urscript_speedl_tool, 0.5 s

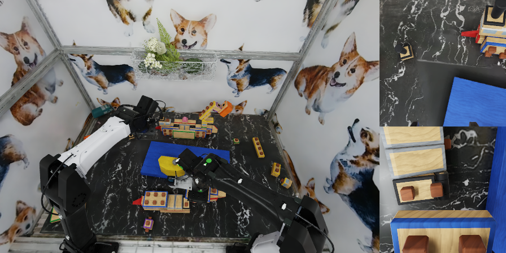R 38 669 242, -11 99 7, 12 -6 99, 63. L -197 600 504, -15 81 57, 99 10 11, 39. Camera 803, 2 76 65, 100 -2 0

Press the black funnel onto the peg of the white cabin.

speedl(in_tool([-0.001, 0.001, 0.001, 0.01, -0.01, 0.00]), a=5) # right
rq_move(194) # right
speedl(in_tool([0.010, -0.166, 0.198, 0.16, -0.19, -0.37]), a=5) # left
rq_move(148) # left
